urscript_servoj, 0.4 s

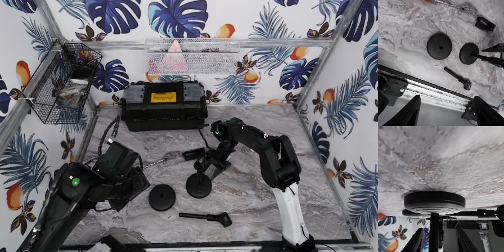R joints 27 131 103 -75 -38 67, 303 -36 57, -44 47 -76, -71 -70 -2, 44. L joints -34 57 78 -87 0 -68, 151 204 265, 34 -21 -92, 50 -78 37, 67. Camera -118 54 883, 64 -1 -77, -2 -100 0
servoj([0.4641, 2.2852, 1.8029, -1.3172, -0.6689, 1.1695]) # right
rq_move(135) # right
servoj([-0.5897, 0.9897, 1.3534, -1.5217, -0.0061, -1.1820]) # left
rq_move(71) # left

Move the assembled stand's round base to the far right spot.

servoj([0.5236, 2.2702, 1.8257, -1.3461, -0.7740, 1.2606]) # right
rq_move(134) # right
servoj([-0.5788, 0.9629, 1.3611, -1.5226, -0.0024, -1.2746]) # left
rq_move(73) # left
